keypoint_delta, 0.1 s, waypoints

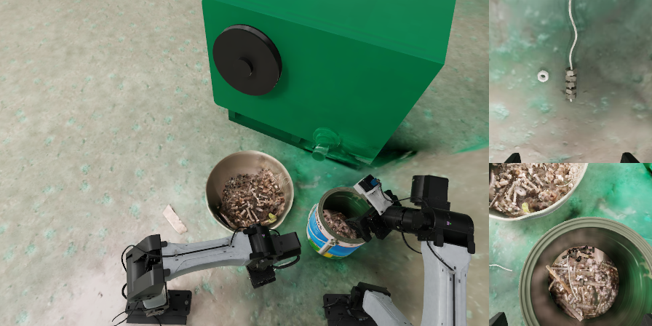R 320 691 282, -39 80 46, 78 2 63, 94. L 39 848 167, 0 100 -1, 35 -1 -94, 69. Camera 974, 0 84 54, 100 0 0

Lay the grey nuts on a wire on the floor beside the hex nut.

R500501500496499497504500503 L494493499503500497500500505
